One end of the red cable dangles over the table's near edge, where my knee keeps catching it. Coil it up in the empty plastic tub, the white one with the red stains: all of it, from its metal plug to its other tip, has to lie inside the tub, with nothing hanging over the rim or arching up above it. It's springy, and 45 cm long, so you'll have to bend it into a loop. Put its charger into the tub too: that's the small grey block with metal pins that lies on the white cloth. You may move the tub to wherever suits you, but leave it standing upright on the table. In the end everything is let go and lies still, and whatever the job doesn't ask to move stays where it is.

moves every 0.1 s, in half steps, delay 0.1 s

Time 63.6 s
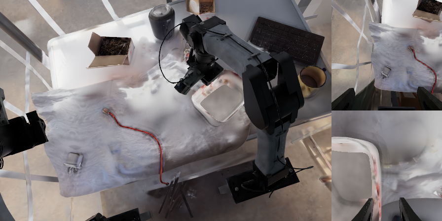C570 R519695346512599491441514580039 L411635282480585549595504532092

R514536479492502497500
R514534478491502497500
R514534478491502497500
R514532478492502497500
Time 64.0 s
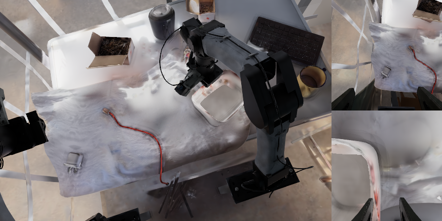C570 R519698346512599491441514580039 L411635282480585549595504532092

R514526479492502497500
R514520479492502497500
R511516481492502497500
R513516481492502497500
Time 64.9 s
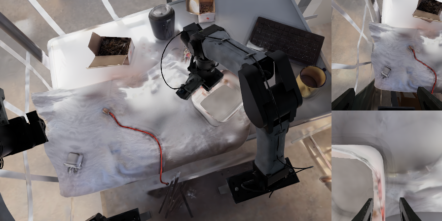C570 R521702343513598488441517579039 L411635282480585549595504532092

hold
hold
hold
R498498499499500502495
R498498499499500502495
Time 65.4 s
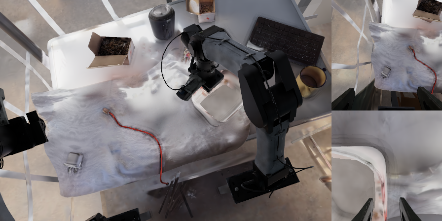C570 R521702343513598488441518579037 L411635282480585549595504532092

R498498499499500502494
R498498499499500502494
R498498499500500500494
R499498502500500500494
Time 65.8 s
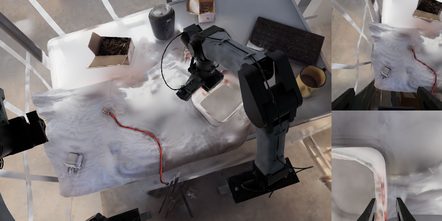C570 R521702343513598487441518579029 L411635282480585549595504532092

R499498502500500500494
R499498502500500500494
R499498502500500500494
R499498502500500500494
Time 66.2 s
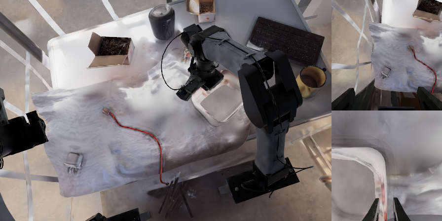C570 R521702343513598487441518579020 L411635282480585549595504532092

R499498504502500501494
R499498504502500501494
R499498502500500500495
R500498500500500500495
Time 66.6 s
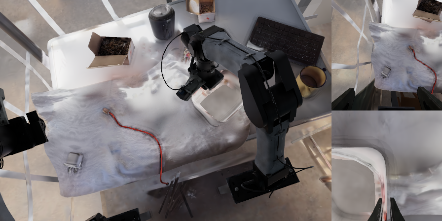C570 R521702343513598487441518579011 L411635282480585549595504532092

R499498504502500501495
R499498504502500501495
hold
hold
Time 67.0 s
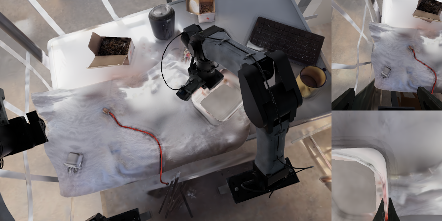C570 R521702343513598487441518579004 L411635282480585549595504532092

hold
R499498502500500500507
R499472504
R495444509
R493448514501516503500
R488464521505532504500
R489480517501546503500
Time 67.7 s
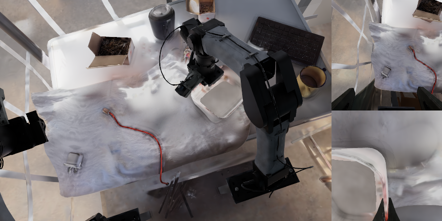C570 R520696344513598486443518580004 L411635282480585549595504532092

R488488515500554500500
R486496516500556500500
R486500514498558499500
R486500514498560499500
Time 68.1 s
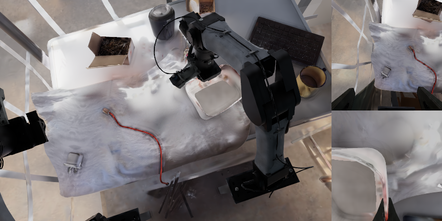C570 R519694347509599486463517592004 L411635282480585549595504532092

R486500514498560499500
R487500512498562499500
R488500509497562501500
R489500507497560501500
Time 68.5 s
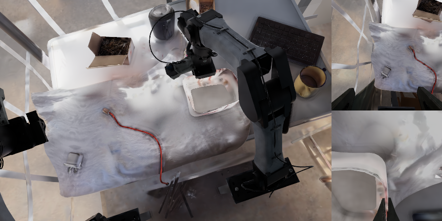C570 R517694349505599484490516598003 L411635282480585549595504532092

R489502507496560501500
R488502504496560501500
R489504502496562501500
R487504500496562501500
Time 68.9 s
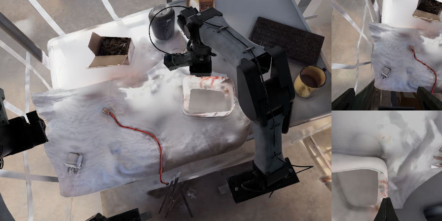C570 R516694350500599483517516597002 L411635282480585549595504532092

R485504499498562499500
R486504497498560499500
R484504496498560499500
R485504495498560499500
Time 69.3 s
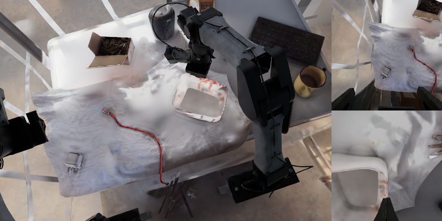C570 R516694349496598483544517588002 L411635282480585549595504532092

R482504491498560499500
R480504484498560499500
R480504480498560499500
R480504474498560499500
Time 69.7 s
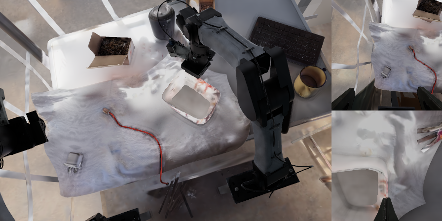C570 R514694349492599485567517573002 L411635282480585549595504532092

R479504469496560499500
R476504466496558501500
R475504463496558501500
R473504463496558501500
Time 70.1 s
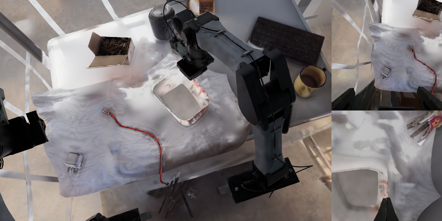C570 R512694347488599489584516551002 L411635282480585549595504532092

R472504460494558500500
R472504460494560500500
R472504458496560501500
R472506460496560501500
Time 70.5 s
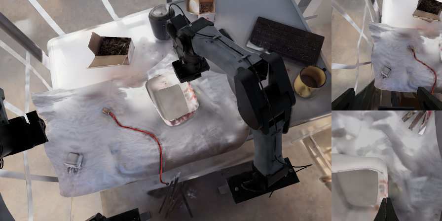C570 R507694343485599494596516523002 L411635282480585549595504532092

R476506462496560501500
R477514462496552499500
R481520464494546498500
R488520468495532496500
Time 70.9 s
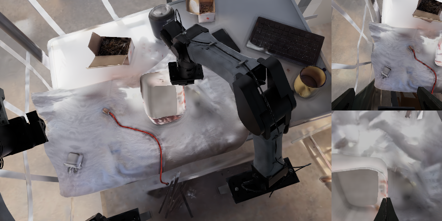C570 R503694340483599498599517501002 L411635282480585549595504532092

R495528473495520496500
R501534475495510496500
R502540475494506494500
R504544476494502494500
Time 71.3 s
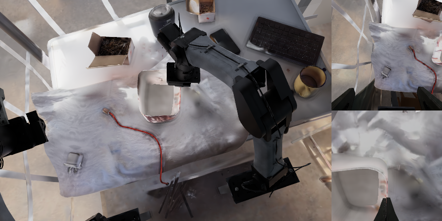C570 R501694339482598500598518491002 L411635282480585549595504532092

R504550476492502493500
R505556474492500493500
R508556473490500492500
R508554471491500490500
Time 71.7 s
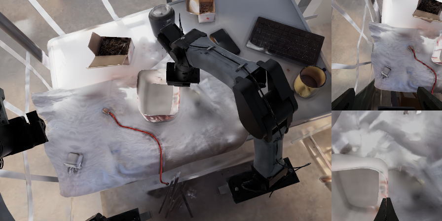C570 R501694339480598502598520490002 L411635282480585549595504532092

R508554471489500490500
R508554471489500490500
R510554472489500490500
R511554470489500490500
R511554470489500490500
R511554470487500489500
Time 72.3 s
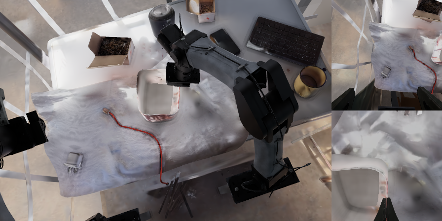C570 R501695339480598503597520490002 L411635282480585549595504532092

R511554470487500489500
R509536476487500489532
R507518481487500489532
R505470487491500490516
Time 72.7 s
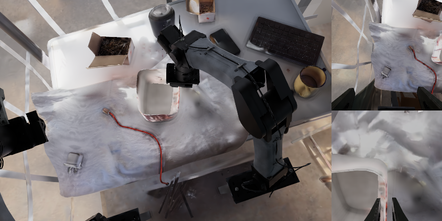C570 R501697338482598500598518490026 L411635282480585549595504532092

R497416503
R495382513509498503500
R504372506513496507500
R520390497524484509500
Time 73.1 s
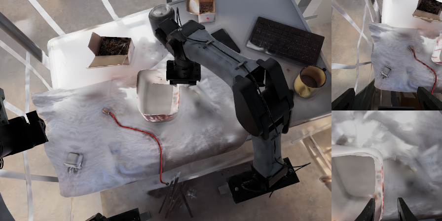C570 R503687336487599493599513489034 L411635282480585549595504532092

R529408496537472515500
R545430482540464512500
R561454473537462505500
R567466473536460500500
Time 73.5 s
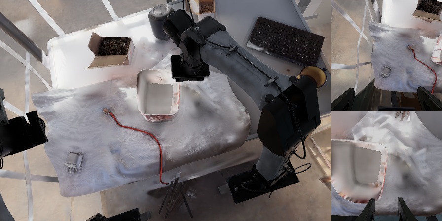C570 R506673334476597507597523504034 L411635282480585549595504532092

R566470475538460501500
R566468475540458502500
R565466472540458502500
R561468471538458501500
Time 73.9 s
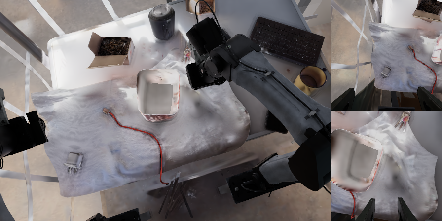C570 R516668330469593521593525526034 L411635282480585549595504532092

R558472470537456503500
R536484477525466501500
R530488477522468499500
R527492478521470501500
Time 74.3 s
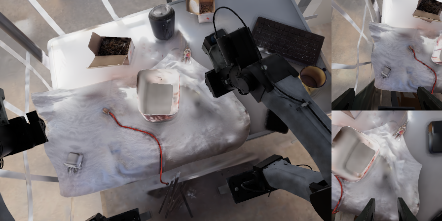C570 R525663327462587532587521545034 L411635282480585549595504532092

R532492475520472503500
R518490481516476502500
R511494483514478503500
R510500484510480501500
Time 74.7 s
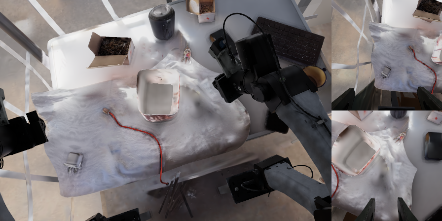C570 R529660325457583536581517556034 L411635282480585549595504532092

R514500484510482501500
R512498485510484501500
R511500483510484501500
R511500483509484503500
